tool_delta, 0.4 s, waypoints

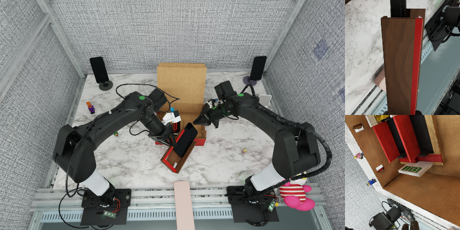R 101 709 428, -74 68 2, 62 69 -37, 0. L -3 682 308, 59 71 -37, 60 -70 -38, 18. Camera 856, 0 84 55, 100 0 0

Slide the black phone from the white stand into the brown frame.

R500489498503498501500 L500500500500500500482
